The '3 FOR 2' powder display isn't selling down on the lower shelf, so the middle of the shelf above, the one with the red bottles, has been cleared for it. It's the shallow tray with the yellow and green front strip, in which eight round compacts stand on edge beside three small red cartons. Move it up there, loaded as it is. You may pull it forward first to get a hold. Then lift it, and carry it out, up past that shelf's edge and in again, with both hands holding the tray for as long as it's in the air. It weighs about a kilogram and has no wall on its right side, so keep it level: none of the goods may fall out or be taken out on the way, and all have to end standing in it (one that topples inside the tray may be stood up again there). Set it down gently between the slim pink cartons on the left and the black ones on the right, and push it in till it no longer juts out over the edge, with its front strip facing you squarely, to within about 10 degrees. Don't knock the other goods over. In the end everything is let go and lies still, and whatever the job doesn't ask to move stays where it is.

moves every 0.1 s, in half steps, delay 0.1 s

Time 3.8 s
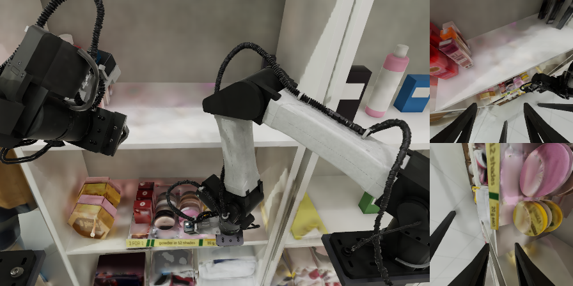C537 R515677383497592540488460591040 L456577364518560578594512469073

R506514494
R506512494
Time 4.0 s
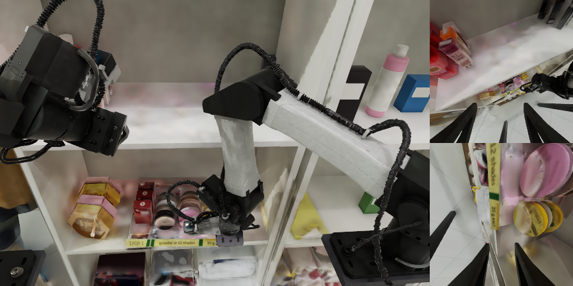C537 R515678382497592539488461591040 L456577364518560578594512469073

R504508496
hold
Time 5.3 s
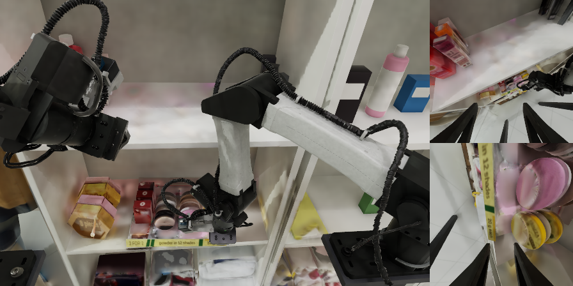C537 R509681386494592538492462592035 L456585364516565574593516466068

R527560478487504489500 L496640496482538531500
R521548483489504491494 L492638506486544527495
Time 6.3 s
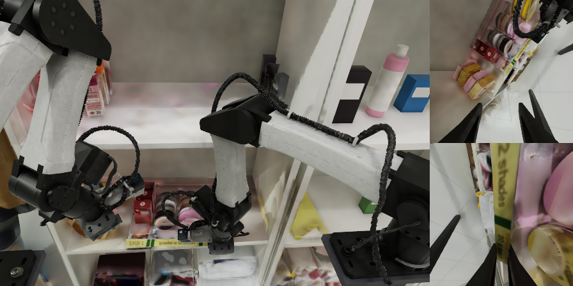C537 R510691384496594534490466594016 L450646367514585551551537423056

R512502495498502494495 L508578505503534520500
R512502495498502494495 L506560496501526516500
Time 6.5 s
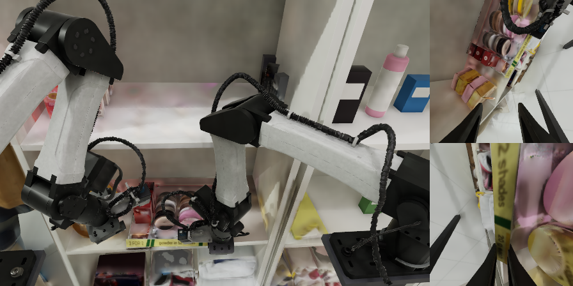C537 R510691384496594534490466594016 L451650369515585551546540421056

R512502495498502494505 L499550490499520514500
R512502495498502494500 L497536484497514510500
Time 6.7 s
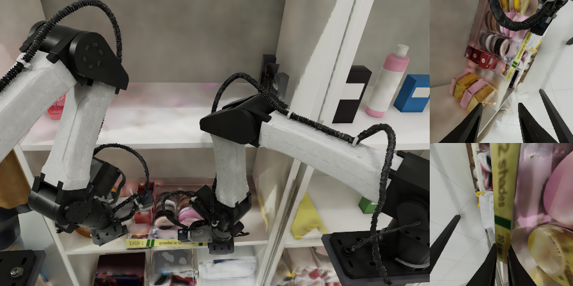C537 R510691384496594534490466594016 L452653370515584552541542419056

R512502495498502494500 L493526480495510508500
R512502495498502494500 L491520479495506508500
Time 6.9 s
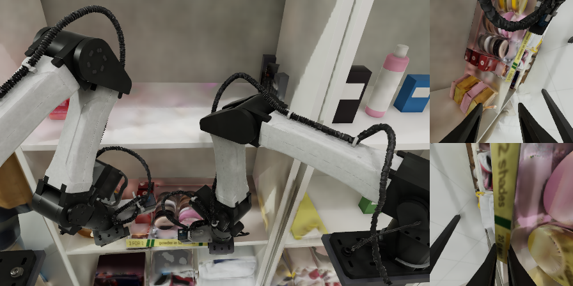C537 R510691384496594534490466594016 L452653371516584552539543419056

R512502495498502494500 L491520479492506506500
R512502495498502494500 L491520479492504506500
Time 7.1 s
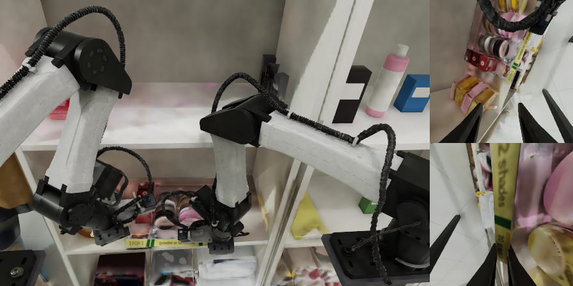C537 R510691384496594534490466594016 L452653371515584553539544419056

R512502495498502494500 L491520479492504506500
R512502495498502494500 L490520477492504505500
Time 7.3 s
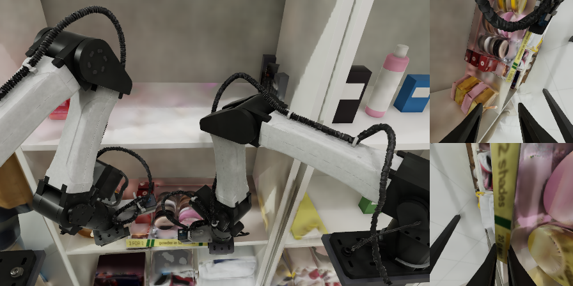C537 R510691384496594534490466594016 L452654370515584552538544419056

R512502495498502494500 L491516481494502504500
R512502495498502494500 L495508490
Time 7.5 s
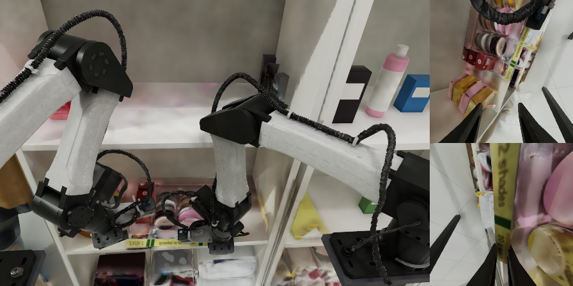C537 R510691384496594534490466594016 L451656368514585550537543417056

R512502495498502494500
R512502495498502494500
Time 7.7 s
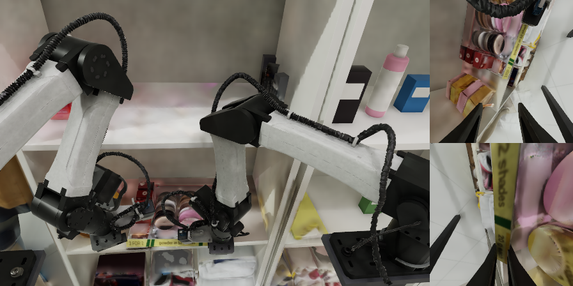C537 R510691384496594534490466594016 L451656368514585550536542417056

R512502495498502494500
R512502495498502494500
R508492497498502498500 L502506500500502502500
R504484498500500500500 L504510502
R512484493 L504520500500504506500
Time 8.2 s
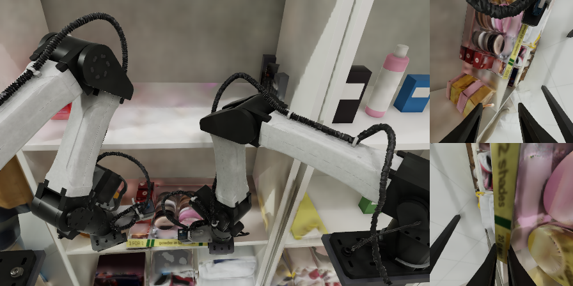C537 R510691384496594534490466594015 L451656368514585550536543417056

R517486491500498498500 L502528498499504508500
R523486490500498498505 L502532498499506510500
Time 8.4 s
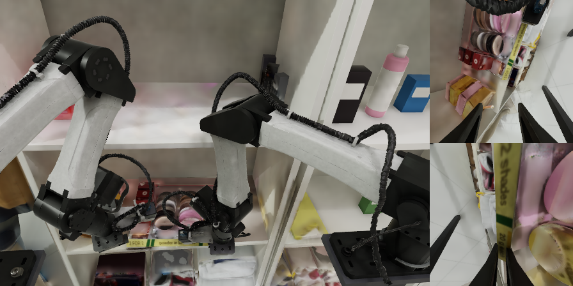C537 R511691384495594534491466593011 L452658368514585550534543417056

R529486486 L502534498499506512500
R533488484498496498505 L502534494499506514500
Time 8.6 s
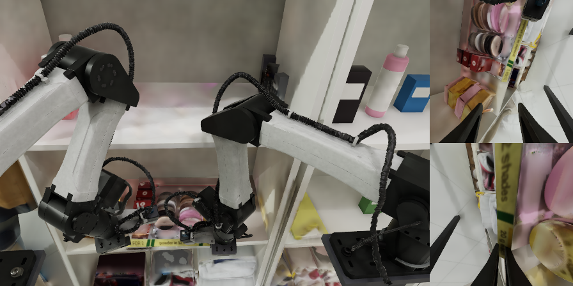C537 R512691383494594534491465593009 L453660370514585551532545417056

R535490480498494496500 L499536492497504514500
R537490482500494496500 L499536490497504514495
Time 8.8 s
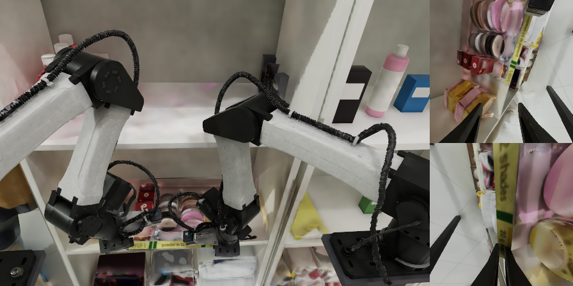C537 R514691382493594534491466593009 L455662370513584552529547417056

R541492479500494494500 L497538490497504514495
R541494479500494494500 L497538488497504516500
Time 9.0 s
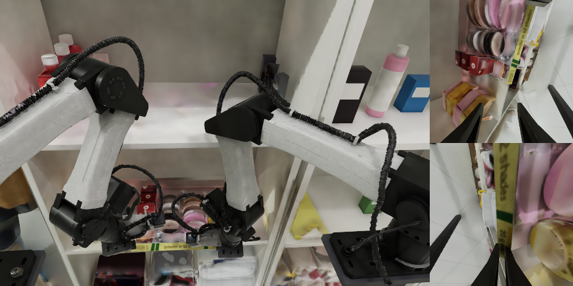C537 R517691380493594533490466594009 L455665370511585552527548416051

R537496482500494494500 L497536488497502516500
R531496486502494494500 L499534490497502516500
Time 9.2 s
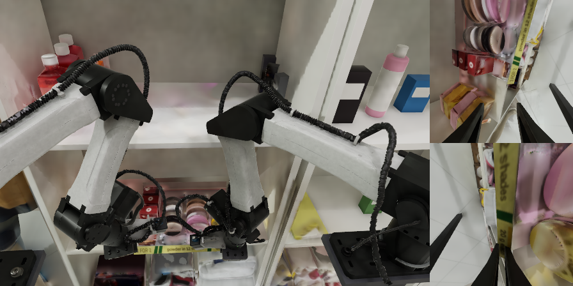C537 R519690379493594532489467594009 L456667370510585552524549416051

R527496490504494494500 L497534490497502516500
R522496493504496494500 L497536490497500516500
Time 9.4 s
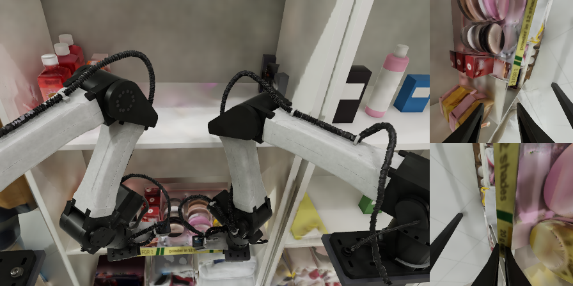C537 R520690378492595532489468594009 L458669370509584553522550416051

R516496497504496494500 L495538488497500516500
R510498499504496494500 L497536486497500518500
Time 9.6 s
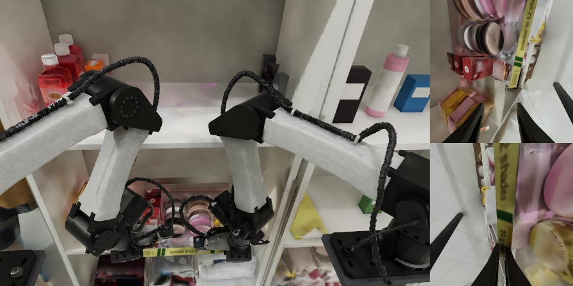C537 R520690378492595532489468594009 L459672370507584553519551416051

R506500502504496494500 L497536486497500518500
R504500502504496494500 L497534486497498518500
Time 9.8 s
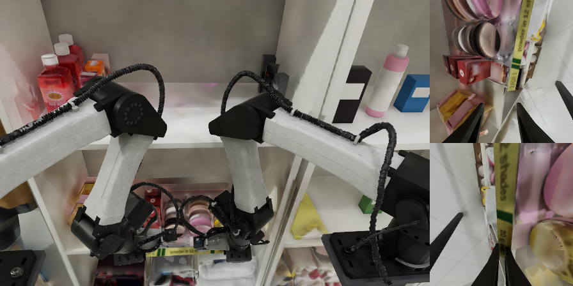C537 R520690378492595532489468594009 L461674370505584554516553416051

R504502502504496494500 L495534488497496516500
R508502501506496494514 L493534486497496516500
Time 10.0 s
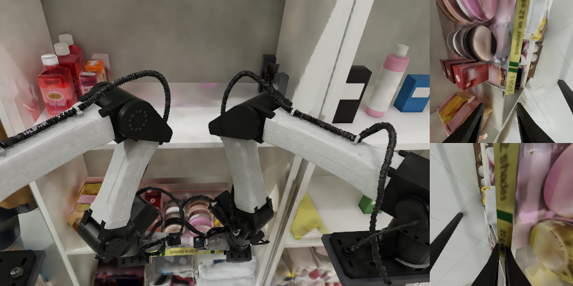C537 R520690378492595532489468594009 L462676371504584555513554417051

R508502501508496494500 L491534487497494516500
R508500501508498494496 L487526487497492512500
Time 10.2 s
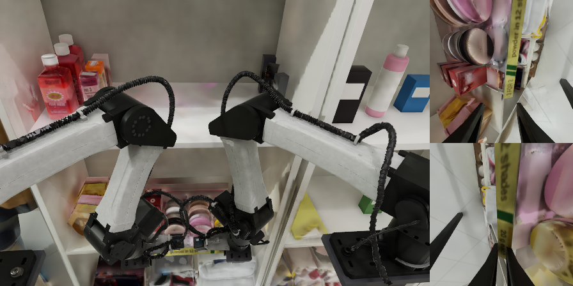C537 R521691378493595531487468594022 L464678371502583555511555417051

R506498504514500495500 L487524487497492512500
R508500501518500495504 L487522487497492512500
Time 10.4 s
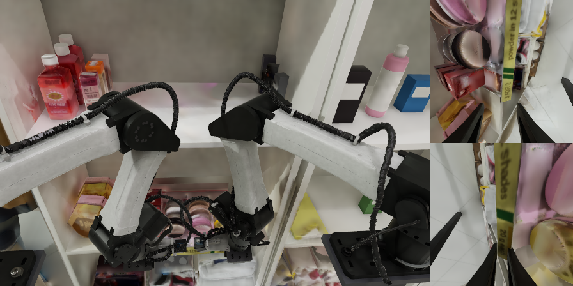C537 R521691379493594534488466593012 L464680370501583555510555417051

R510502499520502497509 L489524489497492512500
R510500499518502497506 L487520487497492510500
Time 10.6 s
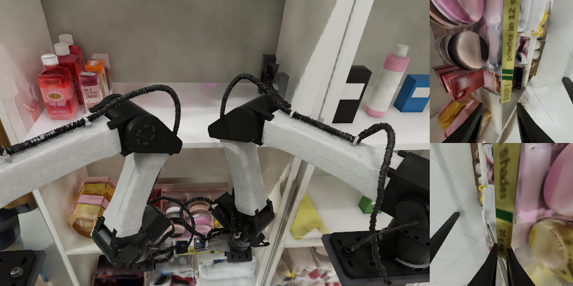C537 R521691379493593537487462592020 L465681371499583556509556417051

R510498503522502499513 L485520487497492510500
R510498503526504500512 L485520487497492510500
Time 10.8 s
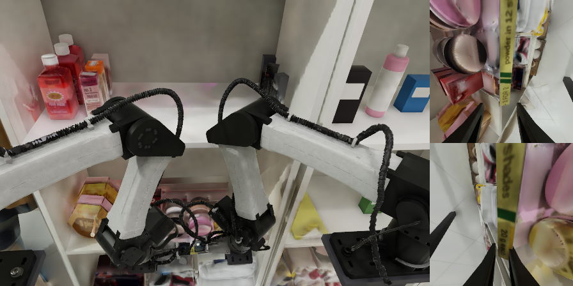C537 R521691379493591540487459590026 L466682371498583556508556418051

R508496503524504500507 L485518487497492508500
R502492506526504500505 L483514487496492506500
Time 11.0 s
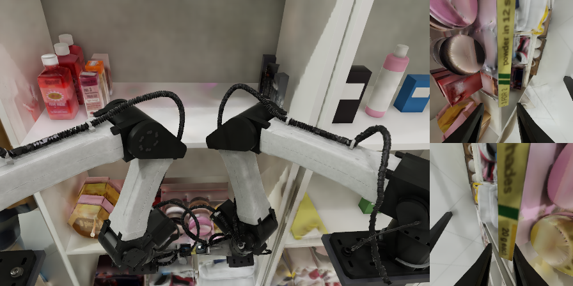C537 R522692379494588546486453587033 L467683370497583556507556418051

R504492506526506500500 L479510487496492506500
R502492506522506503500 L477508489496492506500
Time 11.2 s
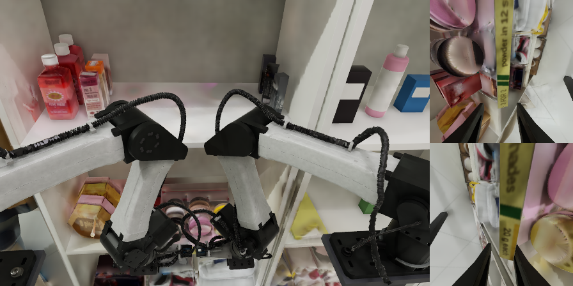C537 R523693379494587549486450586036 L466683370497583556507556418051

R499490508516506503500 L479508489496492506500
R497488508510506503500 L481508489496492504500
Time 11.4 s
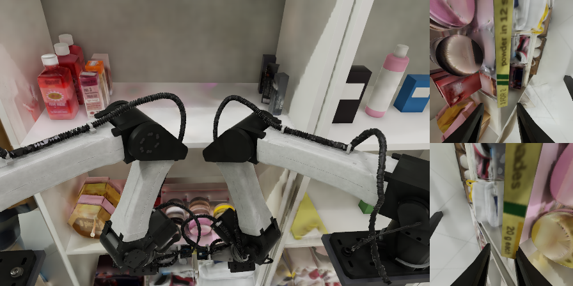C537 R523693379494585552486448584036 L466683370496583556507556417051

R495488508508506503500 L483506491498494504500
R494488506508506503500 L490506493
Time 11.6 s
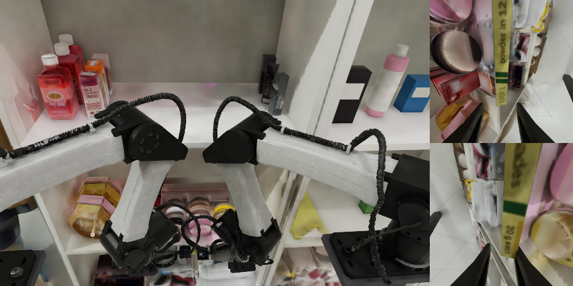C537 R524693379495585552486447584036 L465684369494583555508555417051

R494490506506506504500 L494502496
R494490504506504504500
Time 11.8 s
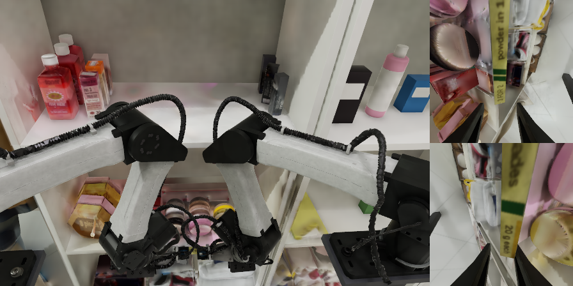C537 R523692379495584554487446583036 L464684369493583555509555417051

R496494502
R496494502
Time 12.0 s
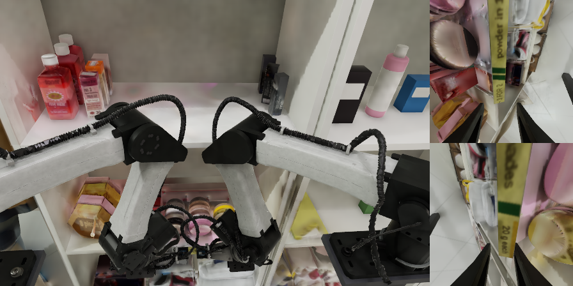C537 R523692380495583555488445582036 L464684369493583555509555417051

hold
hold
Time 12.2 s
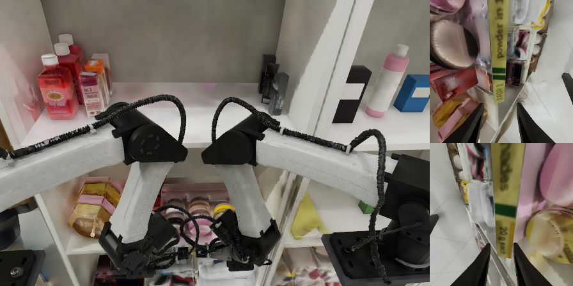C537 R523691380494583556489444582036 L464684369493583555509555417051

hold
hold
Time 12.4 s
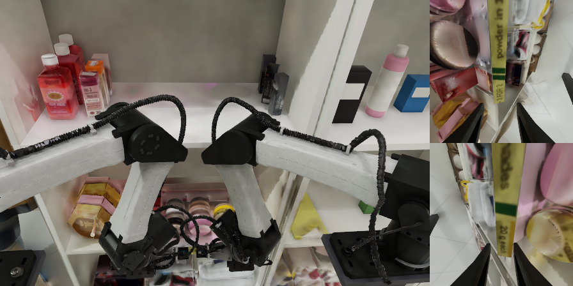C537 R523691380495583555489444582036 L464684369493583555509555417051

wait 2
R490498501 L497516514500504500494
R484498499500496500500 L494530524500506500494
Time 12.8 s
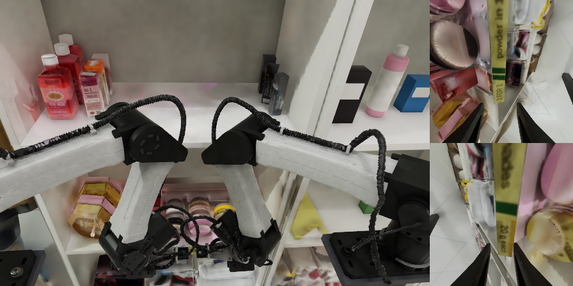C537 R523691380495583555489444582036 L464684369493583555509555417049

R484498499 L493532522500506500500
R488500503 L491520513498506498500
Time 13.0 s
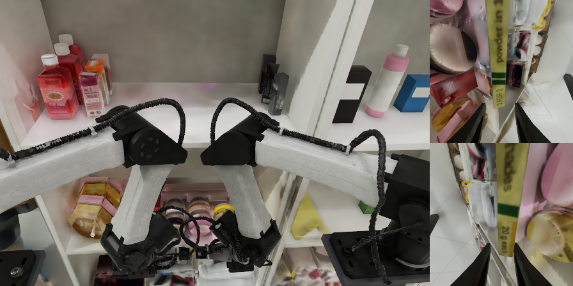C537 R522691379494583555487444582036 L464687371493583556508556418046

R492500506 L496508506498506498500
R492500506 L505512512500506496492
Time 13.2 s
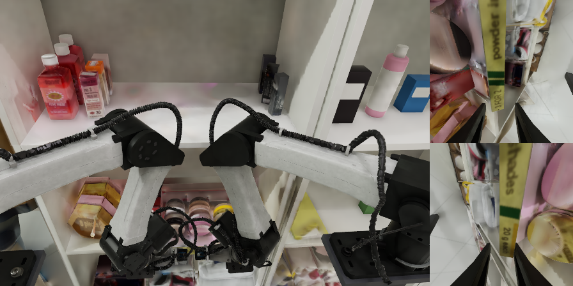C537 R522691379494583555487444582036 L463688371492583555507556417046

R492500506 L505522516500504496492
R492500506500500500492 L503520516500504496485
